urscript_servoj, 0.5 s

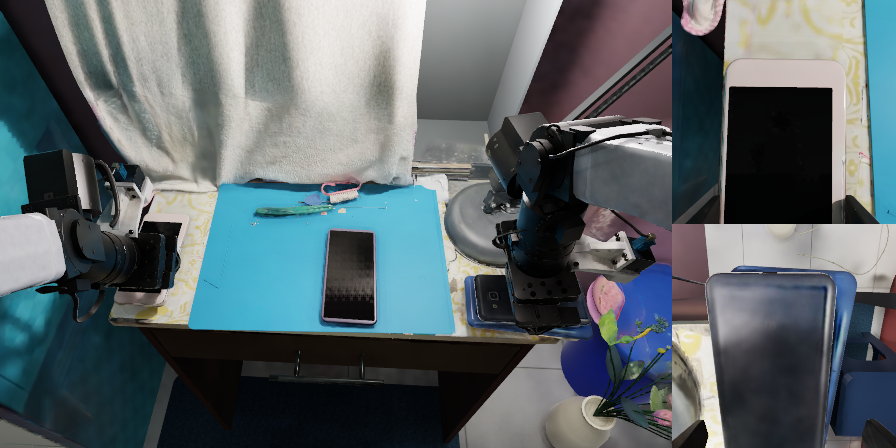R joints 13 110 76 -58 10 102, 333 -180 52, 0 -17 -98, -100 -2 1, 90. L joints 17 99 48 -12 8 14, 366 316 31, 48 0 -87, 0 -100 0, 70. Camera 46 38 581, 59 4 -81, 6 -100 -1
servoj([0.2337, 1.9200, 1.3222, -1.0160, 0.1719, 1.7823]) # right
rq_move(11) # right
servoj([0.2935, 1.7192, 0.8447, -0.2110, 0.1457, 0.2507]) # left
rq_move(67) # left

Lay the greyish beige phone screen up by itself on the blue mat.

servoj([0.2333, 1.9506, 1.2884, -0.9306, 0.1763, 1.7818]) # right
rq_move(9) # right
servoj([0.2934, 1.7512, 0.8242, -0.1788, 0.1456, 0.2516]) # left
rq_move(98) # left
